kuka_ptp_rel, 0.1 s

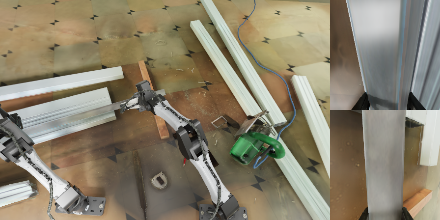R joints 39 149 131 -26 -5 -80, 517 132 80, 51 52 -68, 65 29 71, 36. L joints 51 135 124 -80 0 -63, 285 654 83, 0 -2 -100, 91 42 -1, 43. Camera -113 -47 949, 55 2 -83, 6 -100 2

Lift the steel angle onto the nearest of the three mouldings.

R: PTP_REL {A1 -0.04, A2 0.15, A3 -0.44, A4 0.58, A5 -0.04, A6 -0.01}
R: GRIP(0.0)
L: PTP_REL {A1 0.01, A2 0.11, A3 -0.53, A4 0.62, A5 -0.01, A6 0.01}
L: GRIP(0.0)
